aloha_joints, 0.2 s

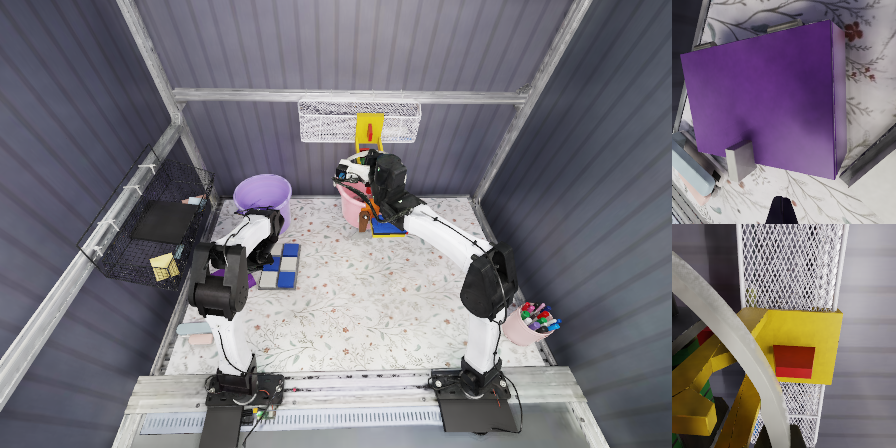R joints 34 112 102 10 28 -91, 543 -56 387, 100 6 -1, 1 1 100, 8. L joints -9 109 81 -72 -30 -40, 322 344 101, -8 52 -85, 45 -74 -50, 0. Camera -141 71 878, 64 -2 -76, -2 -100 1
[-0.156, 1.904, 1.415, -1.259, -0.525, -0.695, 0.00, 0.585, 1.959, 1.774, 0.173, 0.497, -1.590, 0.09]

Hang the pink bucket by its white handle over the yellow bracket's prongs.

[-0.156, 1.904, 1.415, -1.259, -0.525, -0.695, 0.00, 0.577, 1.982, 1.810, 0.171, 0.485, -1.591, 0.00]
